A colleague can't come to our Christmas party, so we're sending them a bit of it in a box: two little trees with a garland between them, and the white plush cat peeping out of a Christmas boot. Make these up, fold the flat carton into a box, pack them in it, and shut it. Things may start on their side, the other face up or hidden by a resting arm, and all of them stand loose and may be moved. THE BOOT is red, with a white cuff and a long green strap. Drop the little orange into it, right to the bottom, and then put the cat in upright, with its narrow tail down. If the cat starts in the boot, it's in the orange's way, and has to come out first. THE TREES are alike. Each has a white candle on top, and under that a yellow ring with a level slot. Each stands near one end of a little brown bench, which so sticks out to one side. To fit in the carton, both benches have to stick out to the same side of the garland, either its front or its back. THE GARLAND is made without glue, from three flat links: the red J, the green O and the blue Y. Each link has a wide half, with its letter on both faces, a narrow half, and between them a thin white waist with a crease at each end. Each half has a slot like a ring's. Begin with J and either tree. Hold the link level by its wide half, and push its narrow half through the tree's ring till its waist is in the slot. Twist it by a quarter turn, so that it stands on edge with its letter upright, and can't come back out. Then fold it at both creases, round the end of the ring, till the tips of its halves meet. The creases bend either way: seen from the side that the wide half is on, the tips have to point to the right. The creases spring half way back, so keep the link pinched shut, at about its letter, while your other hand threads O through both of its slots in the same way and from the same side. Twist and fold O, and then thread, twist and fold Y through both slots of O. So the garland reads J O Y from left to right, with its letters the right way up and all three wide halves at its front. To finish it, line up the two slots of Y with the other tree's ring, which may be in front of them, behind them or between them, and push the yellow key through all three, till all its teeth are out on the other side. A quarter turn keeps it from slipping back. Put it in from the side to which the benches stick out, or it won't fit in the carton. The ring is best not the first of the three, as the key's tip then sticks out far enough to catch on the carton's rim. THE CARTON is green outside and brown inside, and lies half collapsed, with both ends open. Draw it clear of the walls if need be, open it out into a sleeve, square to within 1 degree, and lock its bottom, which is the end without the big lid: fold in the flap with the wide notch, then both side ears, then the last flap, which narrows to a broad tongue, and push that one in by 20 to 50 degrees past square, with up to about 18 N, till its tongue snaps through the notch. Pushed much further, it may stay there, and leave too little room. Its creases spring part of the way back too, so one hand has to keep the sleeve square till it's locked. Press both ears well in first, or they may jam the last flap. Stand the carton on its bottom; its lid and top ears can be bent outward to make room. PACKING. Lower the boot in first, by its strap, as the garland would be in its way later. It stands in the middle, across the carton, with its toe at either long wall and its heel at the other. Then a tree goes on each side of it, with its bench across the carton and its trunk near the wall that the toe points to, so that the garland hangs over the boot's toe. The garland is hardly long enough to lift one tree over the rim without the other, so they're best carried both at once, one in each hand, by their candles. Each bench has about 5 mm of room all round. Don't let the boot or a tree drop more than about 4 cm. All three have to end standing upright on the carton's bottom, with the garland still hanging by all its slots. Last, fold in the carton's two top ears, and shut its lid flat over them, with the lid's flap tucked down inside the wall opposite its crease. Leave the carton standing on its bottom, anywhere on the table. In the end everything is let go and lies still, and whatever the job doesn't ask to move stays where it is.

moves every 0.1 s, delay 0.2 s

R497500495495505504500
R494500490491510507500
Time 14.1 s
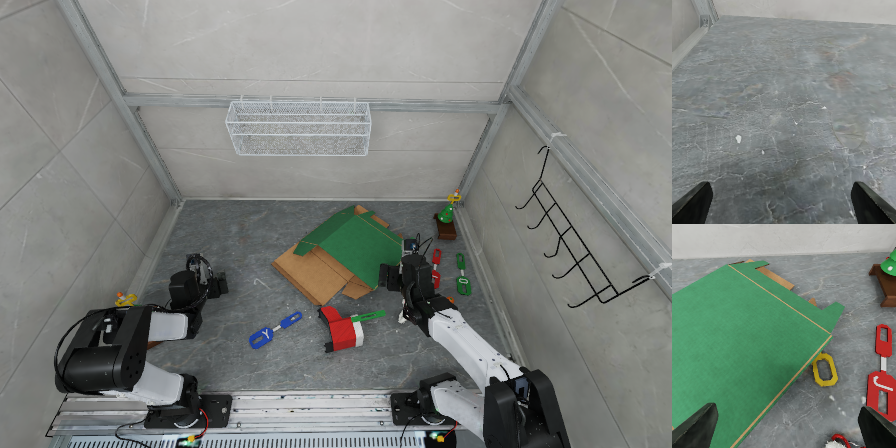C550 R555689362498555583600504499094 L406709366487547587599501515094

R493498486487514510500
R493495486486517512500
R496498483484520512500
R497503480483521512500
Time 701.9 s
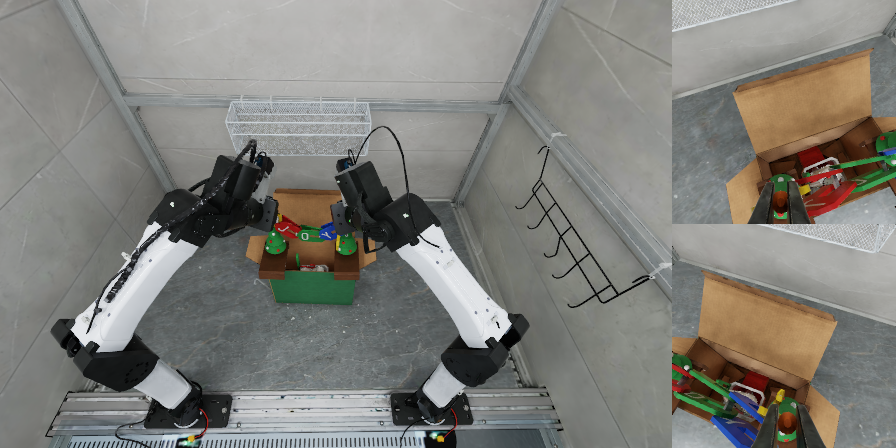C550 R512630363476565573594497533011 L469630365526566571594501465011

R495471515510499508490 L504470516511501494490
R495471514510499508490 L504470515511501494490
R495471514510500507490 L504471516511500494490
R495470512510500507490 L504471513511500494490
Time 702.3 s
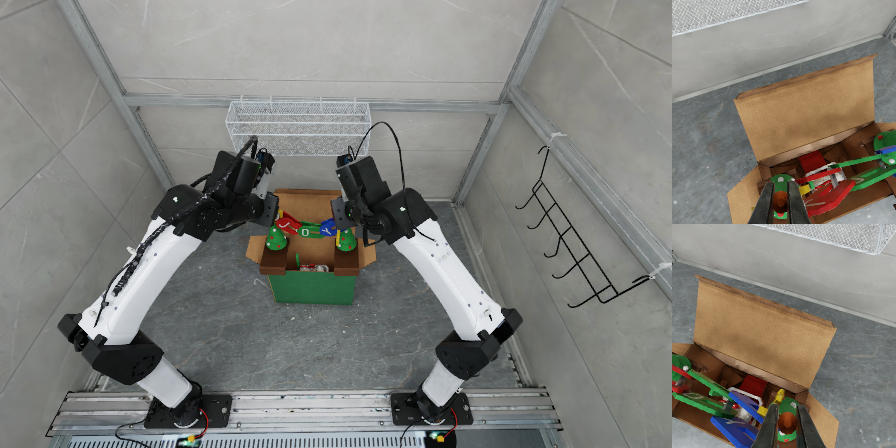C550 R512630366476565572594497534011 L469630368526565571594501465011

R495470510510500507490 L504470510511500494490
R495470507510500507490 L503470509511500494490
R496469506510500508490 L503470508511500494490
R496469506510500508490 L503470508511500494490
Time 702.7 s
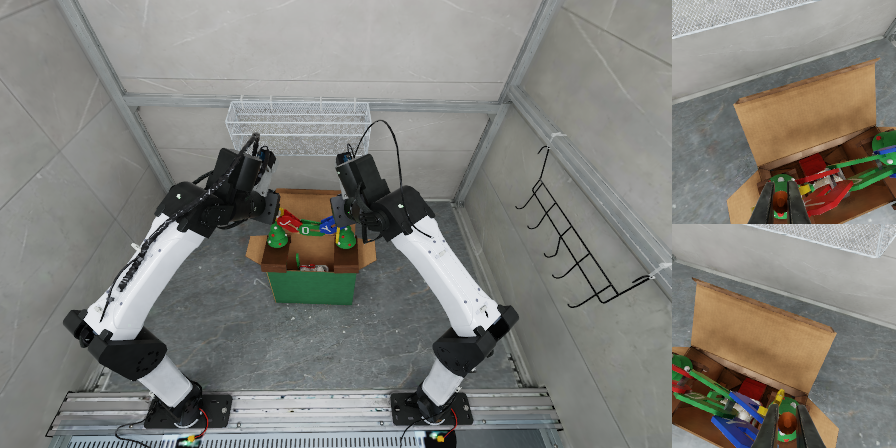C550 R511631368476565572594497534011 L469630370526565571594501465011

R496470506510500508490 L503470507511500494490
R496469506510500508490 L503470508511500494490
R496470506510500508490 L503470508511500494490
R496470506510500507490 L503470507511500494490
R496470506510500507490 L503470507511500494490
R496470506510500507490 L503470507511500494490
R496470506510500507490 L503470507511500494490
R496470506510500508490 L503470507511500494490
R497472506509500507490 L502471507511500495490
R497475505508500506490 L502474506510500495490
R498476504507500506490 L501481505507500496490
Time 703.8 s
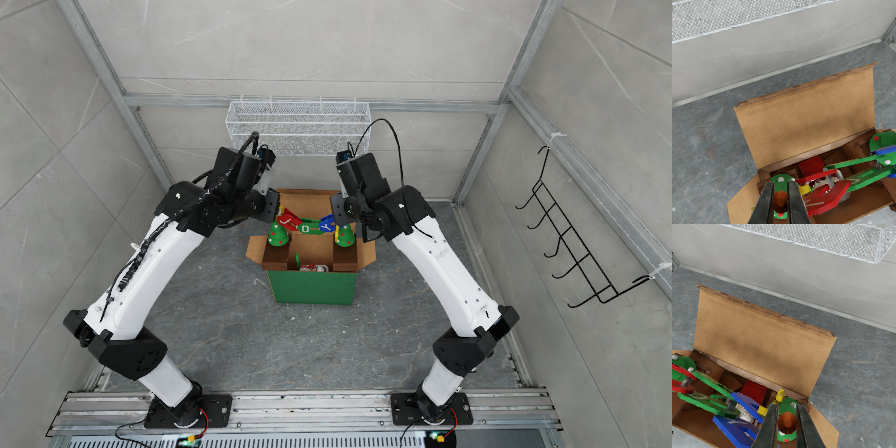C550 R511629369475563573594498534011 L470627371528562574593500464011

R497477503507500506490 L500486503505500497490
R497478503507500506490 L500487501504500498490
R498479504506501505490 L501488501504500498490
R498479503506501505490 L501488501504500498490
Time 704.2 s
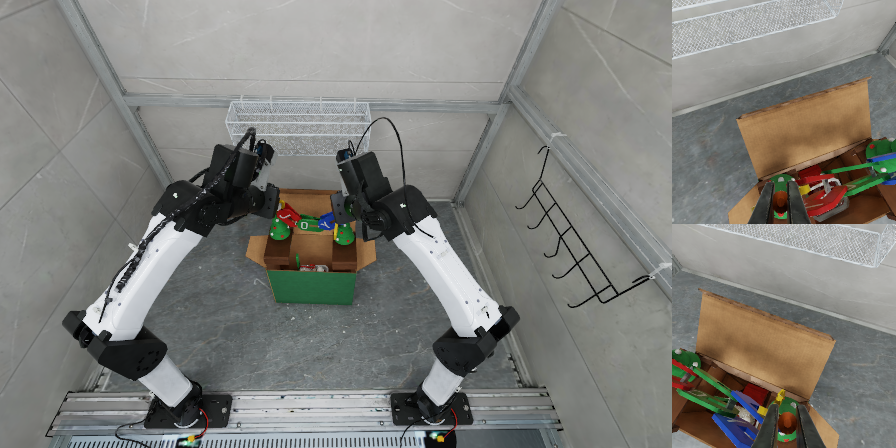C550 R511628369474563574594498534011 L470626371528560575593500464011

R498479503506501505490 L501492501503500498490
R498482503506501505490 L501492501503500498490
R498483502506500504490 L501492501503500498490
R498483502506500504490 L501492501503500498490
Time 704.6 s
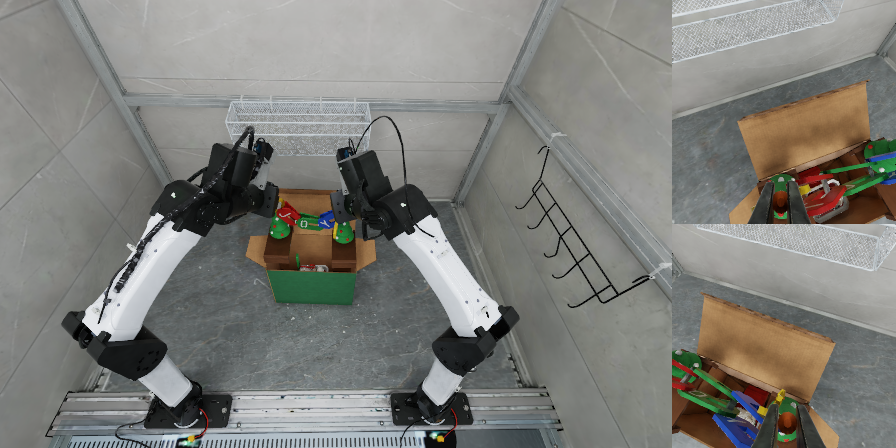C550 R511627369474562574594498534011 L470625371529559575593500464011

R498483503506501505490 L501492501503500498490
R499483503506501505490 L501492501504500498490
R500483503507502506490 L501492501504500497490
R500486502506502506490 L501496501503500498490
R501489502506502505490 L501501500
R502485500506502505490 L500503498500500499490
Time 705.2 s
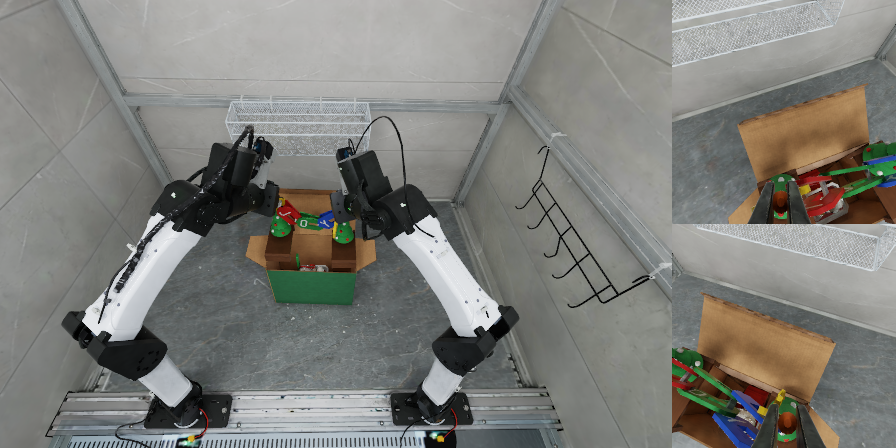C550 R510629369474562574594498534011 L470624372529558576593500464011

R503482499507503506490 L499503497
R504480498507503506490 L498501496500500499490
R504481498507503506490 L498502496
R504479498507503506490 L498500496
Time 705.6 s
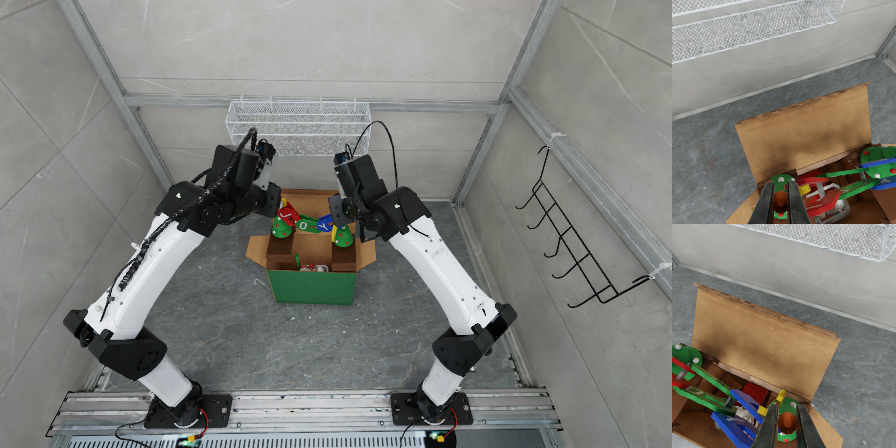C550 R510632370475564573594498534011 L471627373529559575593500464011

R504479498507503506490 L498498496
R504479498507503506490 L498495495
R504479498507503506490 L498493495
R504478498507503506490 L498493495
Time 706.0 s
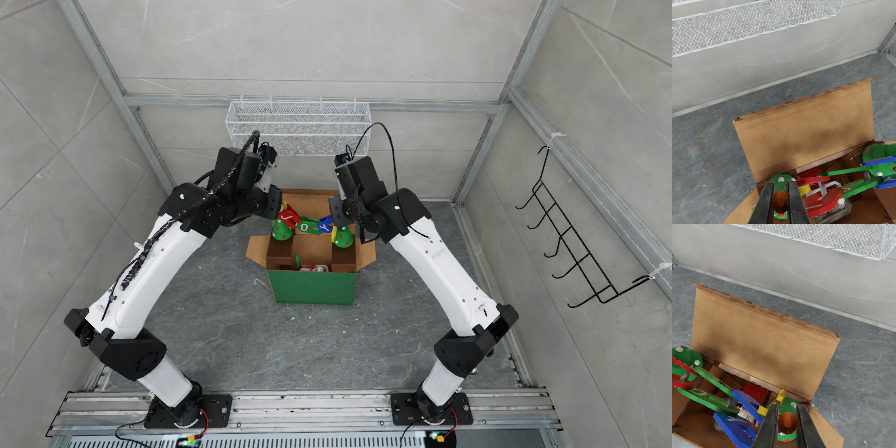C550 R510632370475564573594498534011 L471628373528560575593500464011

R504477498507502506490 L498493495
R504478498507502506490 L498494495
R504478498507502506490 L498494495
R503477498507502506490 L498494495
R503477498506502505490 L498494495
